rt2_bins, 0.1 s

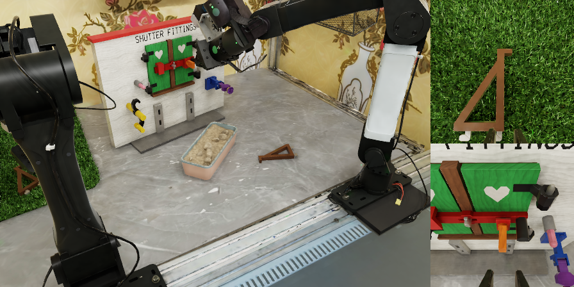R 411 -75 225, 83 15 -54, 18 -98 0, 19. L 386 365 64, 55 33 -77, 52 -86 1, 17. Camera -355 291 545, 73 -39 -56, -47 -88 0

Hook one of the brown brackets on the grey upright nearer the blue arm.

0 128 128 128 128 128 128 203 132 131 124 127 127 127 208
